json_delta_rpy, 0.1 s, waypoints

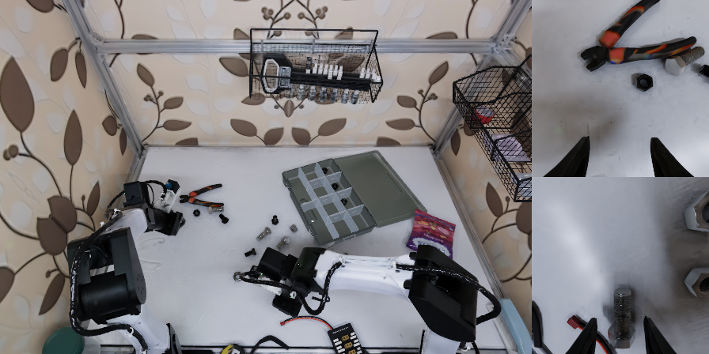R 150 24 30, 5 15 -99, 91 -42 -2, 41. L 384 361 55, 52 -19 -84, -35 -94 0, 54. Camera -121 64 881, 63 2 -78, 1 -100 -1

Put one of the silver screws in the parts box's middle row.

{"right": {"position": {"x": 4.5, "y": 4.0, "z": -6.8}, "rotation": {"roll": 0.4, "pitch": -1.6, "yaw": -0.8}, "grip": 0.44}, "left": {"position": {"x": 0.0, "y": 0.2, "z": -0.1}, "rotation": {"roll": -0.4, "pitch": 0.0, "yaw": 0.0}}}
